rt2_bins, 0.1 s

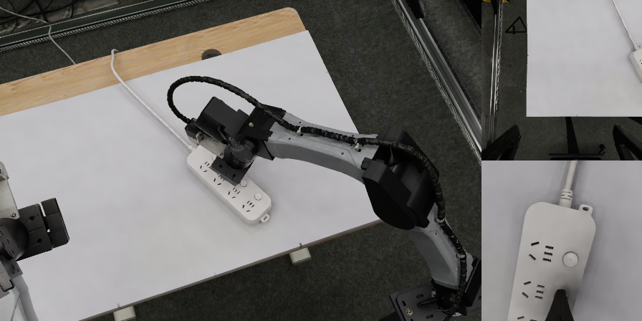R 386 13 46, 22 18 -96, 64 -77 0, 0. L 277 356 310, 47 0 -88, 1 -100 1, 93. Camera -39 129 1051, 39 -13 -91, -32 -95 0

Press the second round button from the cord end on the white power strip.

0 125 126 123 125 132 128 255 128 128 128 128 128 128 0
